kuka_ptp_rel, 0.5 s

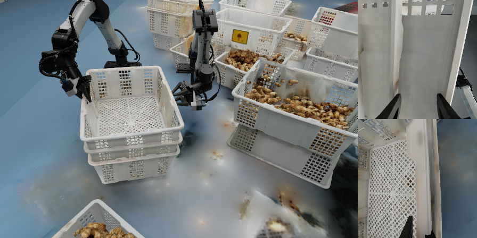R joints -12 116 95 -48 -31 -18, 471 -224 316, 41 43 -81, 28 -90 -34, 13. L joints 8 121 33 77 65 -83, 386 112 272, 54 -84 -7, 8 -4 100, 48. Camera 1200 188 911, -73 -4 -68, -6 100 0

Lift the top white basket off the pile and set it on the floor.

R: PTP_REL {A1 0.15, A2 -0.46, A3 -0.90, A4 1.25, A5 0.09, A6 -0.13}
R: GRIP(0.0)
L: PTP_REL {A1 0.00, A2 -0.01, A3 -0.16, A4 -0.22, A5 -0.02, A6 0.17}
L: GRIP(45.8)
